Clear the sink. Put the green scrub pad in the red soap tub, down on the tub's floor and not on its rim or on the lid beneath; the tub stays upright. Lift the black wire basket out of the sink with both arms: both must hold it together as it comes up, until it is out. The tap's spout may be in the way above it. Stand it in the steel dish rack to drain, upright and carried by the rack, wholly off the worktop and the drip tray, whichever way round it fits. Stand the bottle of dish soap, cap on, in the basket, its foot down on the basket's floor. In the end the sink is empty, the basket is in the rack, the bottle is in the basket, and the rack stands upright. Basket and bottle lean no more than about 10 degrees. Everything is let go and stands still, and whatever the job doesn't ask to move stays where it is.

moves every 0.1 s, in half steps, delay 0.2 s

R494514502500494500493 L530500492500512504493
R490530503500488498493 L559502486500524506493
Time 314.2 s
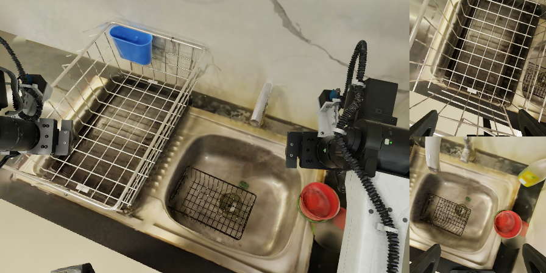C559 R557628317499590544600503495094 L419626324500587548600502496094

R490528503500488498500 L557502484500524506500
R484526505506482498493 L563500478503526508493
R481520509510476497493 L564494472505528510493
R476522508510476497500 L566496471505528510500
R473526512510472499493 L570496471507530510493
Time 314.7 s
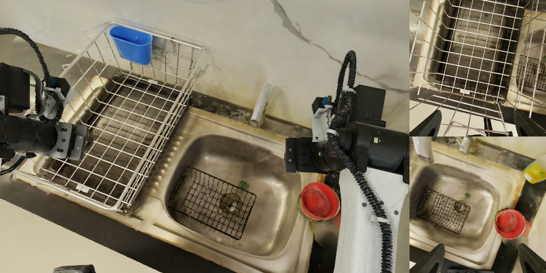C559 R557636316498592540600503499081 L431627323506588547598505479082

R471528512512470499493 L568498471505530512493
R473524512512472499500 L562498476505528512500
R471524512512472499492 L565500478507528510492
R471526514512470499492 L565502478507526510492
R473524512512472499500 L559502480507524510500
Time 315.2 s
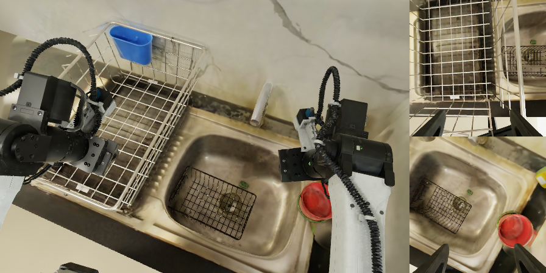C559 R553647317493592538599502514070 L449628318512588545588511453070

R471526512512472501493 L563500482509526507493
R469528514512470501493 L565504486509526507493
R471522512512472501500 L557506490507522508500
R471526514512470501493 L562514492505526508492
R469530514512470501493 L566524496505528510493
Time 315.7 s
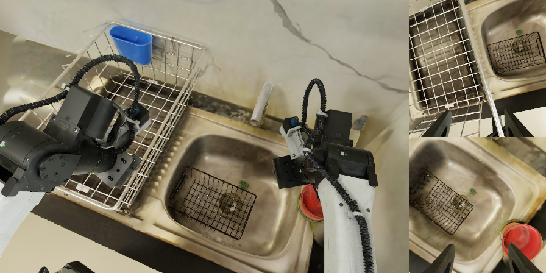C559 R551655318489592537597501525061 L462629313517588544575517436062

R471524512510472501500 L556524496505526508500
R469528512510470501492 L558534498505530510493
R469532516510470501492 L558540500507536510493
R471530512508474501500 L550536501507532510495
R471534514506472502493 L550548505505534510492
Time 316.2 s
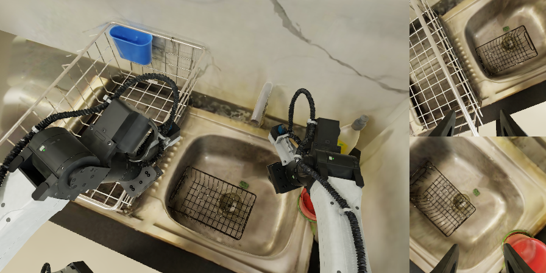C559 R548663319485592537592500538048 L474634311521589540561520424049

R471540518506470502493 L551554507507538508493
R473538514504472504500 L544550505504534506500
R471542512504472504492 L546558503504538506492
R469540514506470504493 L550562505504542504492
R469538514504472504500 L548560501504540504500
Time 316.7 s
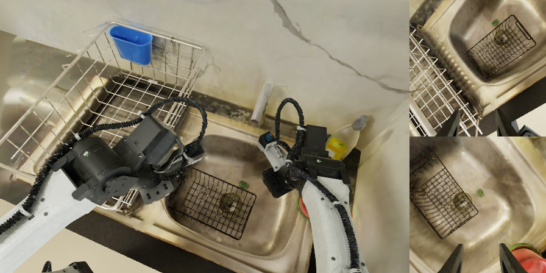C559 R545672320481592535586498551036 L481646311522591536542525413037

R469542514502472504500 L548566501502542504500
R469544516504472504500 L550568503504544502500
R469540514504474504500 L544564501502540500500
R469542514504472504500 L544570501502542502500
R467542516504470504500 L546572501502546500500
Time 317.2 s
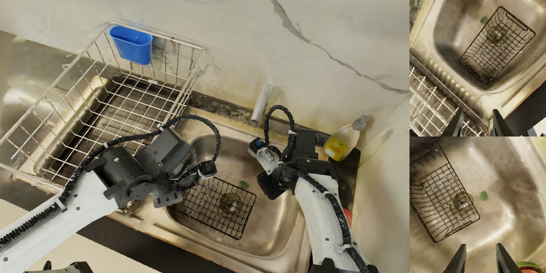C559 R542681322478592531579498561034 L486660311523592531522526406035

R469540516502472504500 L544568501502544500500
R469542514502472504500 L542574501500544502500
R469544514502472504500 L542574501502546500500
R469542512502474506500 L540570499500542500500
R467544512502472506500 L536576498500544500500
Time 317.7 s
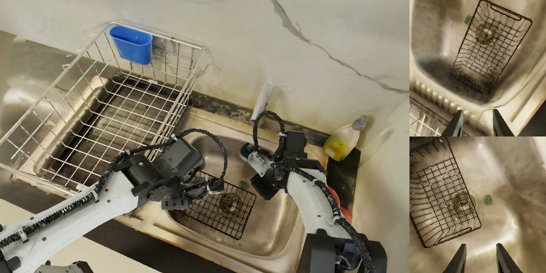C559 R540689324475593528571497571034 L491674312525594525500526403035

R467546512502470506500 L538578501500546500500
R467542512502472506500 L534574500500544500500
R467544510500472504500 L530578500500544500500
R468542508500474504500 L526574500500542500500
R468540508500474506500 L522570500500540498500
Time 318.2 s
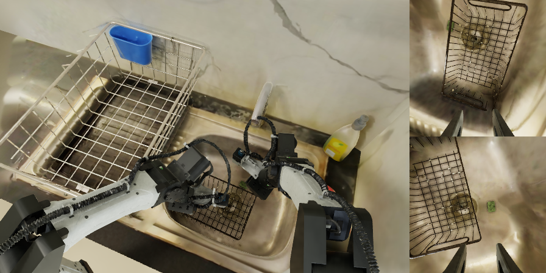C559 R537698327472593524560497580034 L496690312526595518476524406035

R474528506500480506500 L518552499498532498500
R476520506500482506500 L514542499498528496500
R476514506502484506500 L510536499498524496500
R474514506500484506500 L504538500498520498500
R476512506501486508500 L500538496496518498500
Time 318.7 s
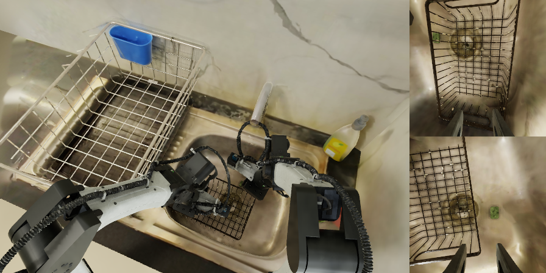C559 R535705328471593521553497585034 L499700313528595513459525412035

R478510503501486508500 L500534494494516500500
R478506505501488508500 L500530494494514498500
R478506505501488508500 L500528494494512498500
R478506505499488508500 L500526494494512498500
R478504505501488508500 L497526492494512500500
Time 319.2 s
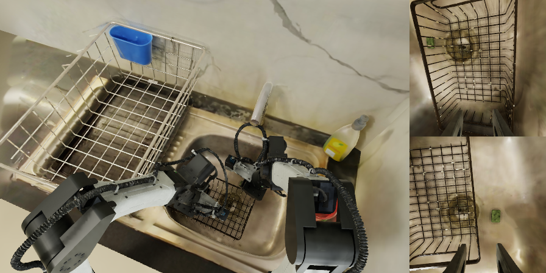C559 R534708328471594520549497587034 L499705314528595512452525416035

R478500507501490508500 L495522490494508500500
R481494509503492508500 L495516490494506498500
R480494507501492508500 L495512490494504498500
R480494507501494508500 L495512490492504499500
R482494505501494508500 L493512488492502499500
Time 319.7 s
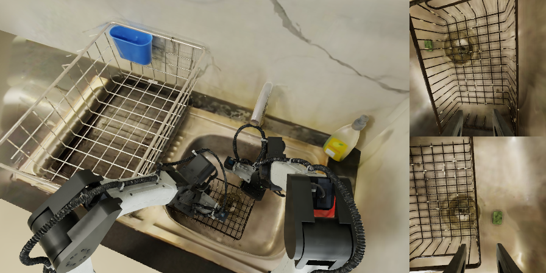C559 R533709328470594519547497588034 L500706314529595511449525418035

R484496503500494506500 L493512488492502501500
R490498501 L495512488494502500500
R494498498 L497508490
L498506494
hold
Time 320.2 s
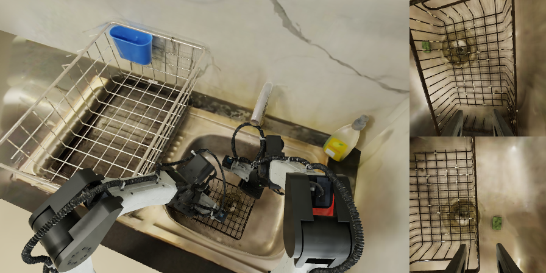C559 R531708330466592519545498589034 L499708313529595508448523418035

hold
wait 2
R500522498492500499500
R498540496486498499500
R498542496486498499500
R497540492486498499500
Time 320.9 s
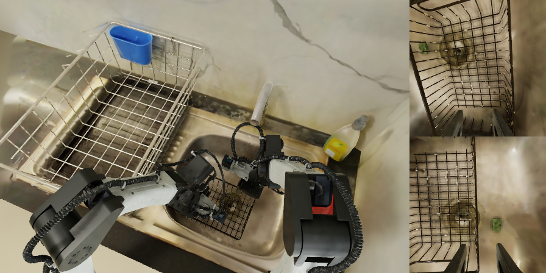C559 R531710330466593517544500590034 L499708313529595508448523418035

R498532494488500499500
R496530498490500499500
R498528494490500499500
R499522492492500499500
R500520494492500499500
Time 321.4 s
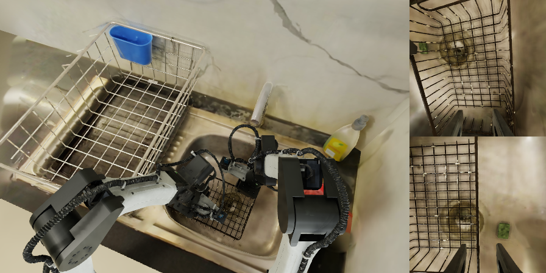C559 R529718330466594509543507590034 L499708313529595508448523418035

R500520494492500499500
R500522494492500499500
R499524492492500499500
R501518492492500499500
R501512492
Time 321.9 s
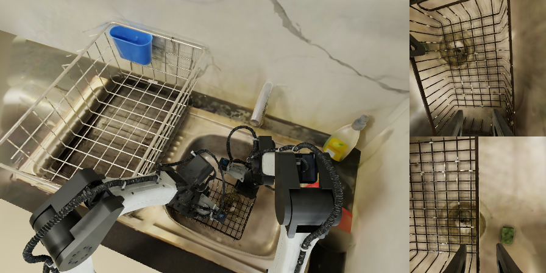C559 R529721330466594506542509590034 L499708313529595508448523418035

R501506492
R503504490
R503506490
R503506490
R503504490
R503504492
R502504494
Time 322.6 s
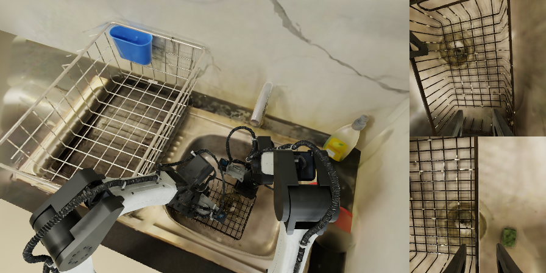C559 R529721330466594505542510590034 L499708313529595508448523418035

R502504496
R502502498
hold
hold
R502500500502502500465
R502500500502500500465
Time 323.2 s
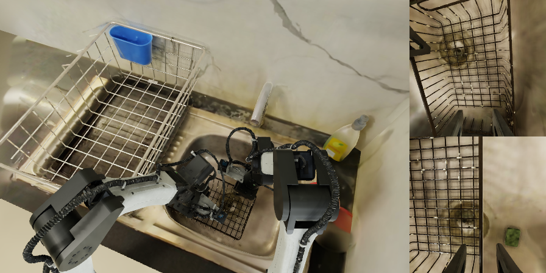C559 R529722329466594504542511590034 L499708313529595508448523418035

R502500500502500500486
hold
hold
hold
R520500499500506500498
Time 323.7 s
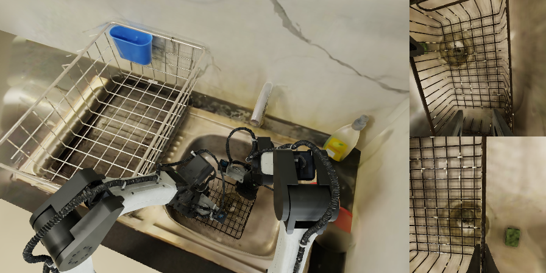C559 R529722329466594504542511590003 L499708313529595508448523418035

R540500497500512500498
R558500496500516500498
R574500495500522500498
R572498491500520498498
R561498490500516498498
R539498489498508496498 L504524498494500504500
R521498491 L510546493491500509500
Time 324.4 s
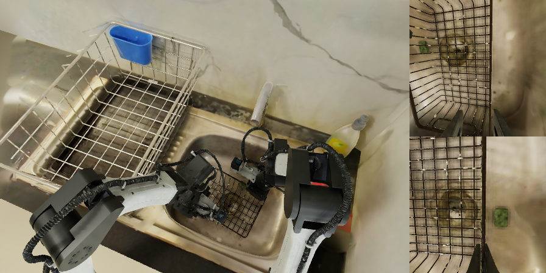C559 R540722330465593509553511584003 L499708313529595508448523418035

R511498491 L512544495491500509500
R507498491 L516536499492500507500
R507498491 L520524505496500502500
R507498491 L522524504496500502500
R507498491 L518524501
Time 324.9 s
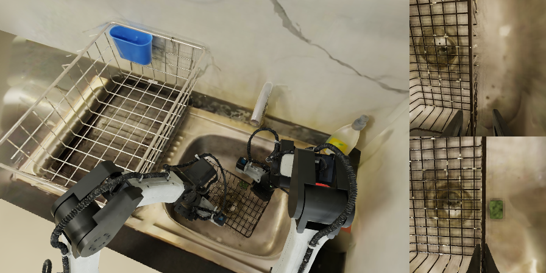C559 R542722330465593510554511584003 L499718312523597502447514417035

R507498491 L518514501498500500500
R505498492 L520508501
R505498492 L522508502500500498500
R505498492 L522510500500502500500
R503498492 L522512500
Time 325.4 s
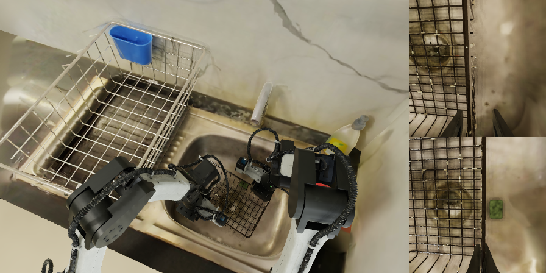C559 R542722330466593510553511584003 L498723312519598499446509416035

R503498492 L522512500498502500500
R502500494 L520508499
R500500496 L520502499
R498502496 L516496497
R498502496 L516496497
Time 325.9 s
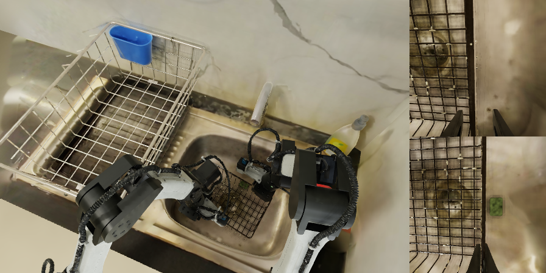C559 R543721329467594509553511584003 L499725313518598497446508416035

L516496497
L516496497
L514496497
L510498495
L504500496
hold
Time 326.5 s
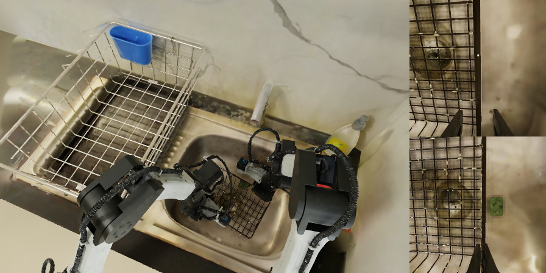C559 R543721329467594509553511584003 L501725313519598498445509417035

hold
hold
hold
L500500498500500500466
L500500498500500500466
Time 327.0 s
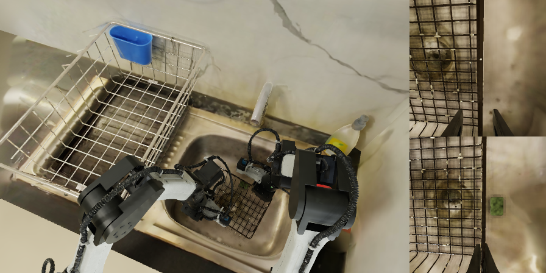C559 R543721329467594509554511584003 L501725313519598498445509417035

L500500498500500500486
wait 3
R500478500 L500478498
R498454500500498500498 L498454498
R494422496 L495422492
R486394497502494502498 L487390489504496502498
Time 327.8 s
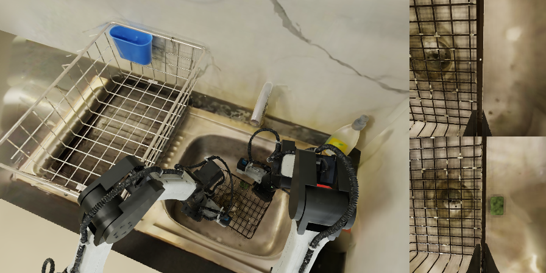C559 R543721328468594508554511583003 L502725312520598496446508416003

R480374505506492504498 L481370491506494504498
R474368508508490505498 L477364492508490503498
R472370508508488505498 L475364490508490505498
R470372506506488506498 L475366488508490505498
R470372508508488505498 L475366488508488505498
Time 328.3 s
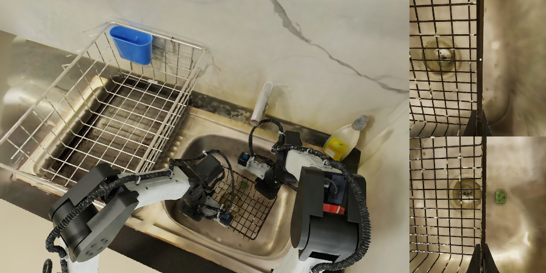C559 R542702325470595505553512584003 L501706307522597494447507415003

R468372506508488505498 L473366486508488505498
R468370504508488505498 L473364484508488505498
R468370504509488507498 L473364482508488505498
R466374504509488507498 L473368484510490505498
R466378502509488507498 L471372482510490505498
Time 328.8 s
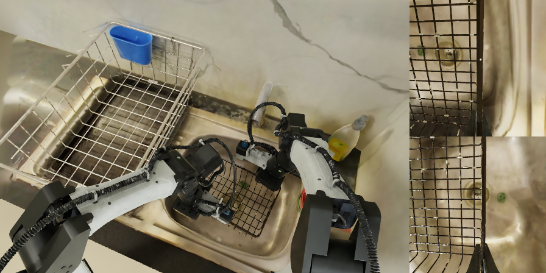C559 R539678323469595503548513587003 L499682303522598495452506412003

R470412504509490507498 L475408488508492505498
R476442508511494507498 L478440494510494505498
R481468511511496507498 L482466499510496503498
R481474517511496507498 L482474505510498503498
R481474519513496507498 L484474507510498503498
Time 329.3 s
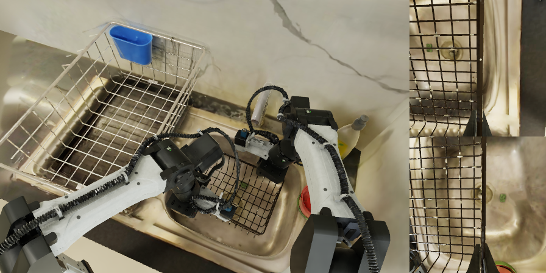C559 R537668321469595501546514588003 L497671301521598495455505411003

R481474519513496507498 L484474507512498503498
R483476519512496505498 L485476509512498503498
R489480519510498505498 L489480509510498501498
R495488514508500503498 L495488508508500499498
R501496510 L498494504
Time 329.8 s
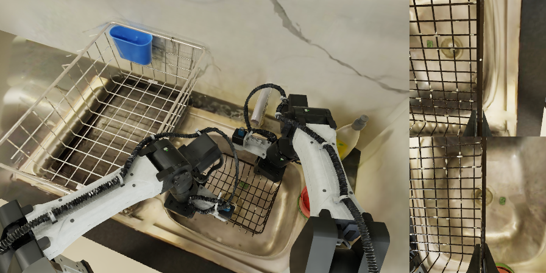C559 R535665322468595503543512589003 L496669301519598499457507410003

R500500506
R500502506
R498502506
R498502506
R498502506
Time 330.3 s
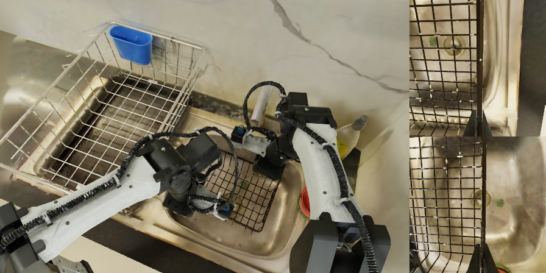C559 R535664323467594504543511590003 L495668301519598500457509410003

R500502504
R500502504
R500502504
R500502504
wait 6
R502502502500500500532
R502502502500500500532
R502502502500500500522
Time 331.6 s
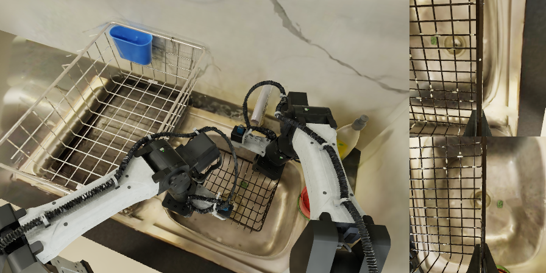C559 R534664323467594505543511590012 L495668302519598501456510411003

L506500502
L508500501
L508500501
R506474500 L508500501
R512444497 L506500502
R514432495 L506500502
